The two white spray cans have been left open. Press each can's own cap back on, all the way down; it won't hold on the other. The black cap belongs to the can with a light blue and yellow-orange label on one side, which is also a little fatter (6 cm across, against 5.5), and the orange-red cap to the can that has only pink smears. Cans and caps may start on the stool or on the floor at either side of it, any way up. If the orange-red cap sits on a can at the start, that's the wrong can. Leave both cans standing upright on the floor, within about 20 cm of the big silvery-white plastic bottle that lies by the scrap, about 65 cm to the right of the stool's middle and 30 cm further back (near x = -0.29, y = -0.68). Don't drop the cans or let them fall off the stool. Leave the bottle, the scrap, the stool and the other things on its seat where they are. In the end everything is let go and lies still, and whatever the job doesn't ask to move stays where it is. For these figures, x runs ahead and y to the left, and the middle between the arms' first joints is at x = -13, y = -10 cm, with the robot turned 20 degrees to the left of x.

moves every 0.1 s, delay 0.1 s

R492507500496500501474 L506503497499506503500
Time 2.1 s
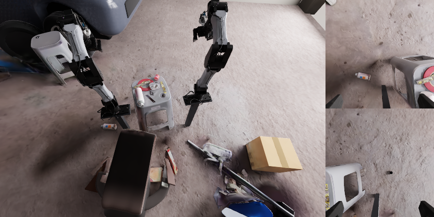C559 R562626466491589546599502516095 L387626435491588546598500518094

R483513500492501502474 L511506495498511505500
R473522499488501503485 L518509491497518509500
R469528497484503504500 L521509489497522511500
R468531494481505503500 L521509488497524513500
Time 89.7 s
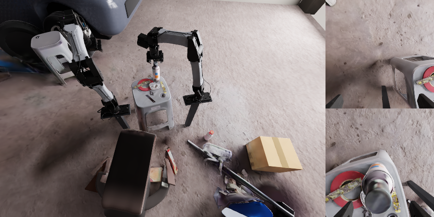C559 R484660450502594533600498501071 L387626436491588546598500518094

R498511504
R500512504
R500512503
R499509503
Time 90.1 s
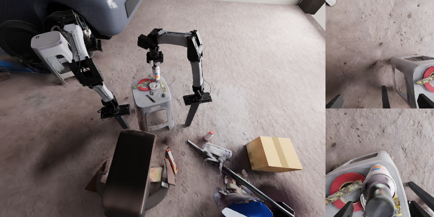C559 R484662450501594533600498502071 L387626436491588546598500518094

R499507503
R500506502
R500506501
R501506501499500500460
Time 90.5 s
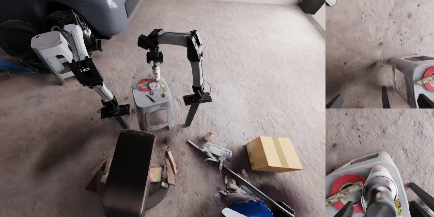C559 R483663451501594534600499502071 L387626436491588546598500518094

R501506500499500500460
R500505500499500501460
R500503500499500501467
R501503499499500500468
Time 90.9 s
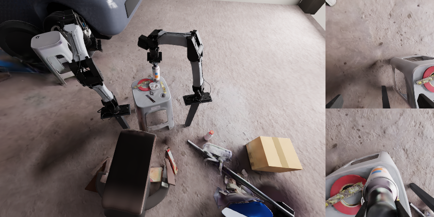C559 R483663452500594534600499502033 L387626436491588546598500518094

R501503499498500499468
R501503499498500499468
R502506498
R502508497
R502508497
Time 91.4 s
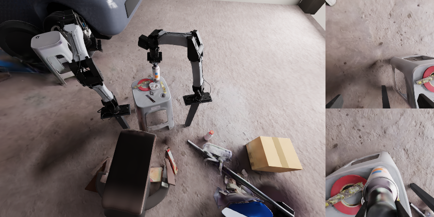C559 R483663452499594534600500502033 L387626436491588546598500518094

R501508497498500498490
R501508498497500498490
R501508498497500498490
R501508498497500498490
R501507498498500498490
R501507498498500497490
R501508498498501497490
R503513495495500496490
R505519493493500494490
R508526489491500492490
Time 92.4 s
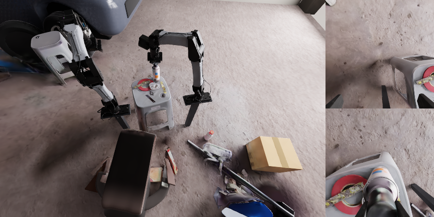C559 R483663451498594534600501502033 L387626436491588546598500518094

R511532485488500489490
R515538482486500487490
R518544478484500485490
R521549475482500483490
R523553472479500481490
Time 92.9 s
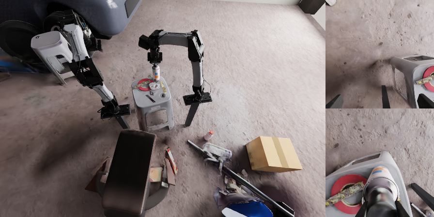C559 R484665451499594534600500502033 L387626436491588546598500518094

R500500500500500500490
R500500500
R500500499
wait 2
R500493499
R500484499
R500478499
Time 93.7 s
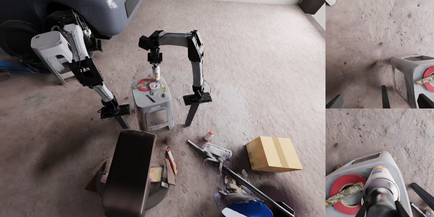C559 R484665451499594533600500502033 L387626436491588546598500518094

R498472501500501499490
R498477502
R498484502
R499491501
